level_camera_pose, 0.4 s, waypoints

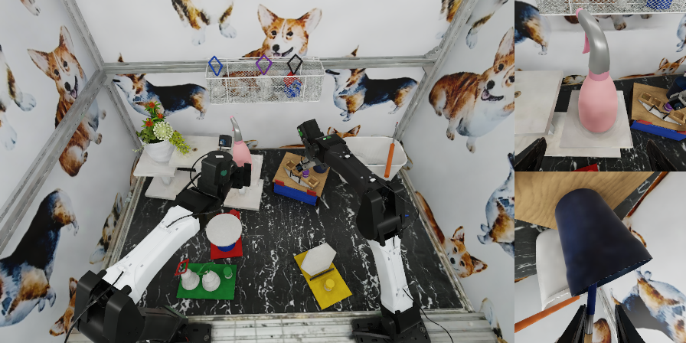R 260 707 690, 48 64 60, -46 -40 79, 27. L -85 581 528, 14 39 91, 99 0 -15, 91. Camera 884, -1 76 65, 100 1 0
R565677423548564560454460579027 L479645382514539591599500485091

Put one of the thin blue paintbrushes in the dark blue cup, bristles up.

R566676421549564559455461580028
